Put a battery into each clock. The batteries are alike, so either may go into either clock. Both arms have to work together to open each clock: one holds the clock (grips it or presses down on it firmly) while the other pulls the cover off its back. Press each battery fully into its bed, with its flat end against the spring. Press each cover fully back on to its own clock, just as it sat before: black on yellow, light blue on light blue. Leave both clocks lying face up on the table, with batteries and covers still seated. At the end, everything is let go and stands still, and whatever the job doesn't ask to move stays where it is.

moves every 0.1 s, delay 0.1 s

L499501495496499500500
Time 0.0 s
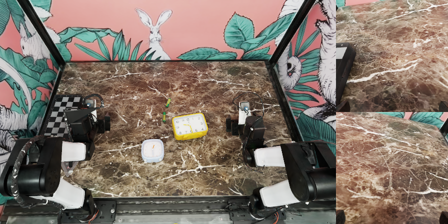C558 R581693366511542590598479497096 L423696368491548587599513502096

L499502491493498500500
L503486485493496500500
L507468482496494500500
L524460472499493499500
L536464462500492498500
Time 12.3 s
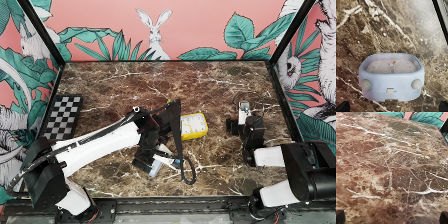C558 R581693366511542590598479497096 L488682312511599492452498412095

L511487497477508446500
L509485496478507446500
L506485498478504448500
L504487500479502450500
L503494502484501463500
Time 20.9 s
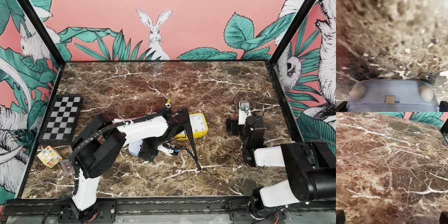C558 R581693366511542590598479497096 L478704332458590511475500403095

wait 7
L501496497
L501493494499501501500
L506478491
L510463490498500501500
L514459495
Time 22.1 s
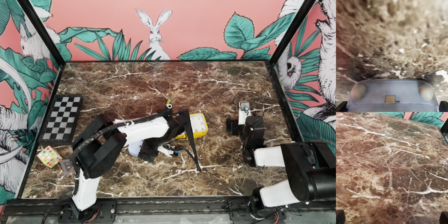C558 R581693366511542590598479497096 L478703331457590511473499404095

L514462499500497498500
L505475497499497499500
L500485495
L498491491498488497500
L499491490499478493500
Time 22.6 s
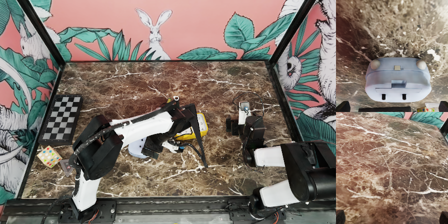C558 R581693366511542590598479497096 L482694332458590511474500403095

R495508494494500503500 L497489493501461489500
R490517487488500505500 L496485496504448485500
R477516481484499510487 L494482501506437484500
R465511478482498514487 L495478502507433483500
R454503476480498517480 L497476503507431483500
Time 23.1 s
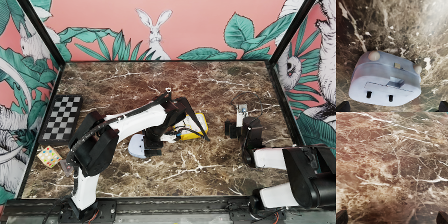C558 R577697362507551586599484501087 L479694331466594494524502403095

R450501474477499519486 L497476503506430484500
R443502468472500519477 L496479503503430485500
R440503464468502519483 L496482503501430486500
R434503459464503517473 L497483505499430487500
R432502456462505516481 L498483507498430487500
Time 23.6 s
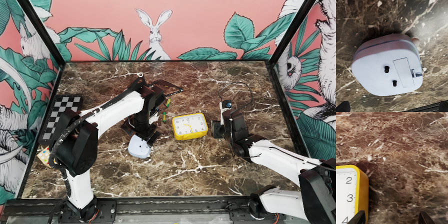C558 R552691355487569571599509509050 L474690333491598480589498454095

R432506455459508511468 L498484508496430488500
R434508454458510507477 L498484508494431488500
R438507456460512501488 L498485509492432488500
R442505457462512497500 L497485510490432487500
R448505461467512493500 L496485511488433486500
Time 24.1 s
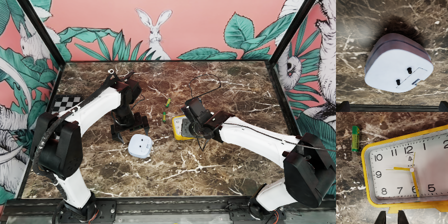C558 R518688345477589538597525500013 L469688335520595477592490537096

R454505464470512491500 L495485512486433486500
R460505468475511489500 L493488510486438487500
R464505471478510488500 L490490509485443489500
R469505474481509487500 L493496504490461493500
R473505475483508486500 L496500502494477496500
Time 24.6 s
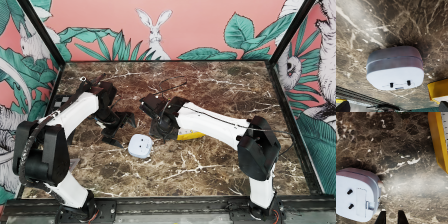C558 R492687337483597514597519485013 L462689337544588484539497592096

R479507478486507486500 L501498501499489497500
R482508479488506487500 L503494503501494497500
R495513482490505489500 L504491504503496497500
R505517486493503491500 L504490504503497497500
R513514488494502491500 L503490503503497497500
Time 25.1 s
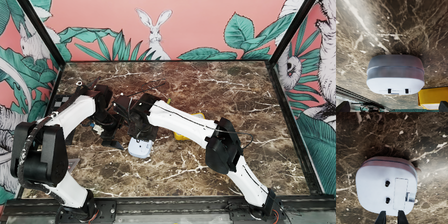C558 R477689334488599505597513477013 L461691337546588486527502596096

R512511491495501492500 L503490502502498497500
R511510492496501493500 L503491502502498497500
R510509492496501494500 L502494501
R510507493497501494500 L501497501
R510507493497500494500
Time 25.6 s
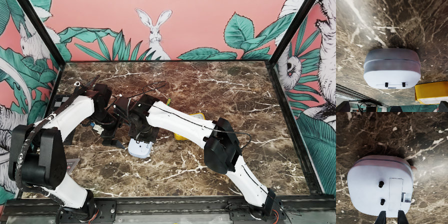C558 R478690334491599504597510476013 L462689337549587488525499597096

R509507493497500495500
R507506495498500496500
R504504496499500497500
R503503497
R501503498
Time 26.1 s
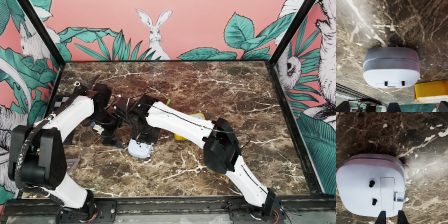C558 R480691332495600501597506475013 L462689337549586488525499597096

hold
hold
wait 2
R500502501 L503505502502501500500
R500504501 L507510504503502500500
R500508500 L512520501503503500500
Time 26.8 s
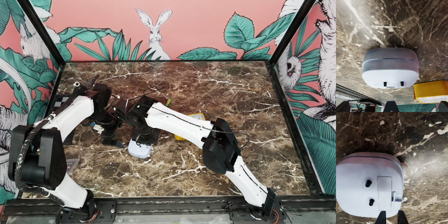C558 R481692331496600501597504475013 L462689338549586489525498597096

R499511499501501501500 L515527499502503500500
R498509500 L515530496500503500500
R496503502502501503500 L512529497
R493495504503500504500 L508523497498501501500
R493492505503500504500 L506518495497501501500
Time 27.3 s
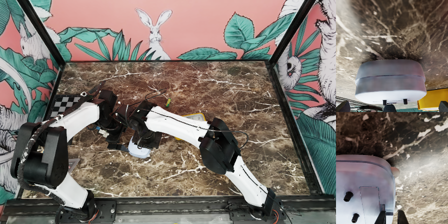C558 R482698330499600499597500475013 L466697336549586490527496596096

R494492504503500504500 L505512496497501501500
R494492504502500504500 L504510496497501501500
R494492504502500504500 L503509496497502501500
R495492503502500503500 L503509495497502501500
R496492503502500503500 L503509495497502501500
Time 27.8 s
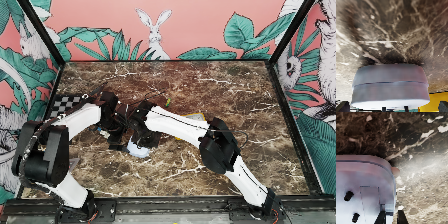C558 R482698330498600499597502475013 L466699336550586490526496596096

R497492502502500503500 L503508495497502501500
R498493502 L502507496497501501470
R499493501 L501504497498501501470
R501494500 L500502499499500501480
R502497499 L500502499499500501480
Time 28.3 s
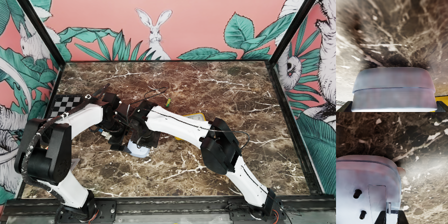C558 R480697331495600501597505475013 L467700336549586488527498596087

R502499499 L500502499499500501480
R502501499 L500502499
R502501499 L499502499
R502501499 L499502499
R502501499 L499502499
hold
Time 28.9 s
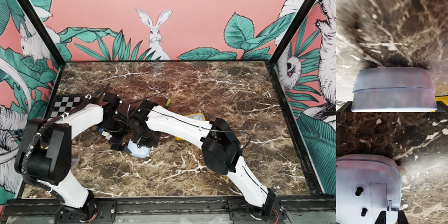C558 R481696331495600501597505475013 L467700335549586488528498596087

hold
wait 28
R499501502500500502500
R498502503501500505500
R497501504501500505500
R494499504501500505500
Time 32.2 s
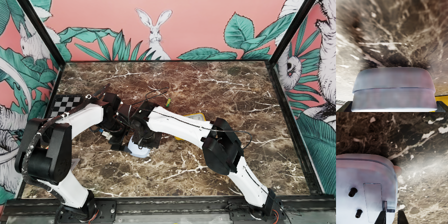C558 R482697330496600501597504475013 L468700335550586487528498596087

R491498505501500505500
R492501504501500504500
R494505503500500504500
R495509502 L499501499
R496508502
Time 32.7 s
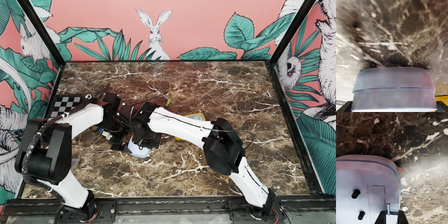C558 R481698331494600502596507475013 L468700335550586487528498596087

R495506501499500502500
R495506501
R495506501
R496506502
R496506502
R496505501
R496505501 L499501499
R496505501 L499501499
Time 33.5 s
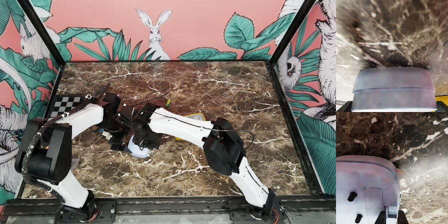C558 R481698330493600502596508474013 L468700335550586487528498596087

R497505501
R497505501
R497505501
R497505501
R498505501 L499501499
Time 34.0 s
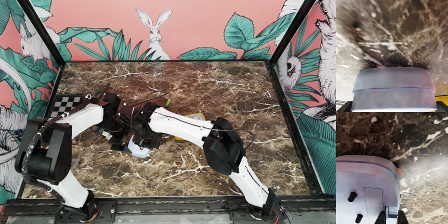C558 R481698331493600501596507474013 L468700335550586487528498596087

R498505501 L499501499
R498505502 L499501499
R498505502
R498504502
R498504501
R498504501
R498504501
R499502500
R499500499500499500500
R498495498
R497489498
R497487499
R496485499
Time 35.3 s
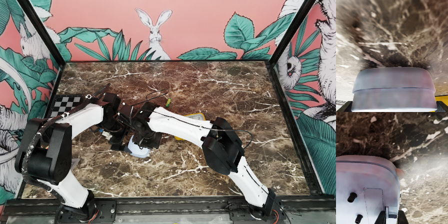C558 R481698331494600500596506474013 L468700335550586487528498596087

R496485499
R496485499502499503500
R498486498 L499501499
R503487495 L498501499
R504487495 L498501499
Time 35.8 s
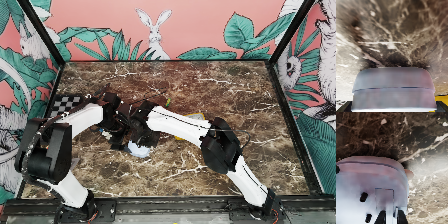C558 R479698332492600501596508475013 L468700335550586487528498596087

R504487495 L498501499
R504488495 L498501499
R503488496 L498501499
R503488496 L498501499
R502488496 L498501499
R503491498 L498501499
R505497500 L498501499
R505502501 L498501499
R504504501 L498501499
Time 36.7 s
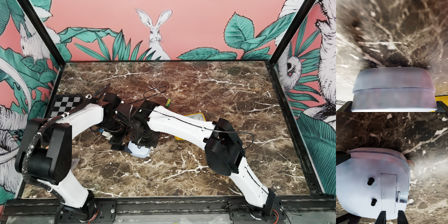C558 R479694330490599502597510476013 L468700335550586487528498596087

R503504502 L498501499
R502503502 L498501499
R502503502 L498501499
R501503501 L498501499
R501503501 L498501499
R500503501 L498501499
R500503501 L498501499
R500502501 L498501499
R500502501 L498501499
R500502500 L498501499
R500502500 L498501499
R500502500 L498501499
R500502500 L498501499
R500502500 L498501499
R500502500 L498501499
R500504504500501500500 L498501499
R501505507501502501500 L498501499
R502507507 L498501499
R503508507 L498501499
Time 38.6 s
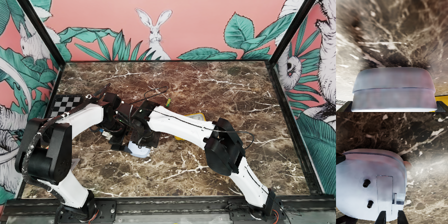C558 R480695330491600502597509476013 L468700335550586487528498596087

R500503505 L498501499
R498499504 L498501499
R497500503 L498501499
R497501502 L498501499
R498504502 L498501499
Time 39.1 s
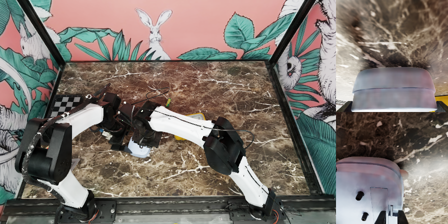C558 R481697332491600502596509474013 L468700335550586487528498596087

R499508502 L498501499
R500509501500500500500 L498501499
R499507501 L498501499
R500506501 L498501499
R500506500 L498501499
R501506500 L499501499
R501506500
R501506500
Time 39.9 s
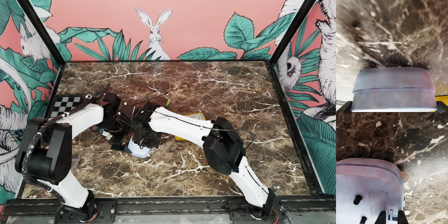C558 R481698332491600502596509474013 L468700335550586487528498596087

R501506500
R501506500
R501506500
R501506500
R501506500
R501506500
R501506500
R501506500
R501506500499500499495
R501506500499500499495
R501506500499500499495
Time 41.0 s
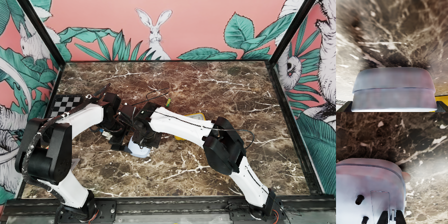C558 R480698332490599502596510474008 L468700335550586487528498596087

R502506500499500498495
R502506500499500498495
R500506500
R500506501
R499506501
R500504500500500499506
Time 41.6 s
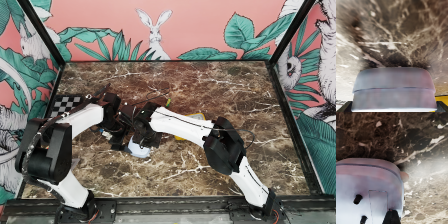C558 R481698332491600502596509474001 L468700335550586487528498596087

R502503499499500498500
R501498498
R500494498
R500485498
R500476498500499499500
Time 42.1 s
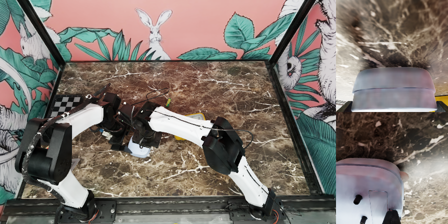C558 R481698332492600501596508474001 L468700335550586487528498596087

R499472498
R499469499501499502500
R499471500502500503500
R499476500502500503500
R499477499502500503500
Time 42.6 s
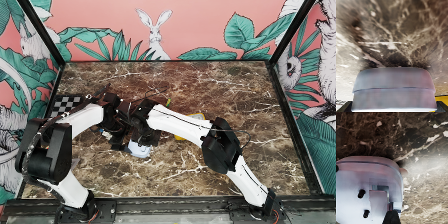C558 R481696332494600500597506474001 L468700335550586487528498596087

R498477499502500503500
R498477500502500503500
R498477500502500503500
R498479500502500503500
R499484500501500503500
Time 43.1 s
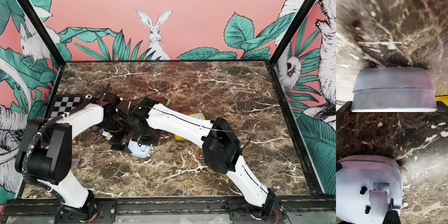C558 R481694332494600501597506474001 L468700335550586487527498596087

R499486500501500503500
R498488500501500503500
R498493500
R499498500
hold
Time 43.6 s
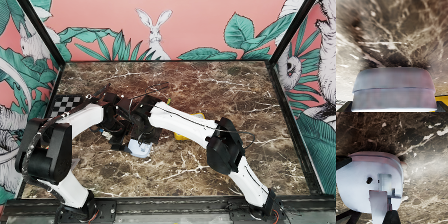C558 R481690332492600502596508475001 L468700335550586487527498596087

R499502500
R499502499
R499502499
R499502499
R499502500
R499502500 L498501499
R500502499
R500502499
R500502499
R501502500
R501502500
R506500502 L499501499500500501514
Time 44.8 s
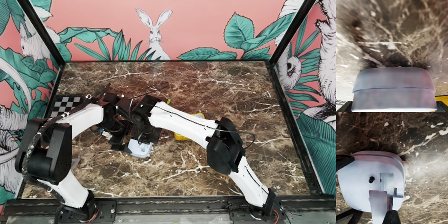C558 R480690332491600502596509475001 L468700335550586487527498596087

R511497504 L499501499500500501510
R524489508 L499501499500500500508
R535479513 L504493503502501496500
R544471517 L503486503502500495500
R547469517 L500482500500500495500
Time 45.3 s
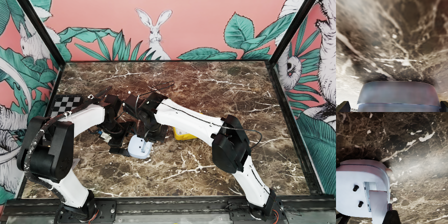C558 R488688334493600500596507473001 L466703334544588484527504596095

R548474515 L496473500500500496500
R549480513500496499500 L494464502501500496500
R550485513499496499500 L484455507504501496500
R551487513499496499500 L476452510506503497500
R550489512499496499500 L458458521515514501473
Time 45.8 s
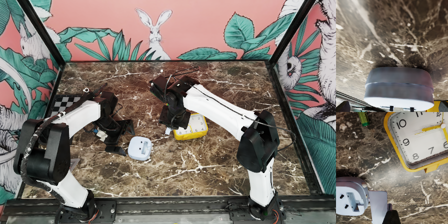C558 R508679343491600502595510472001 L462696333544588482526507596095

R548490511500496499500 L444467530522524504473
R536493507500496499500 L465478550534537509470
R526496504499496499500 L491487566542547512484
R513498501499496499500 L520495572543553515480
R505500497499496499500 L533497576543555516487
